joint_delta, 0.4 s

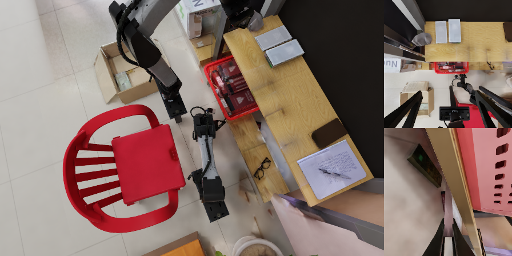R joints 72 207 108 56 69 -29, 263 76 115, 97 -4 -24, 21 -35 91, 12. L joints 13 78 98 -83 6 11, 279 277 766, 47 -1 -88, 0 -100 1, 93. Camera -26 -98 1232, 8 19 -98, 93 -37 0

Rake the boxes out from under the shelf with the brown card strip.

R464503553409446441488
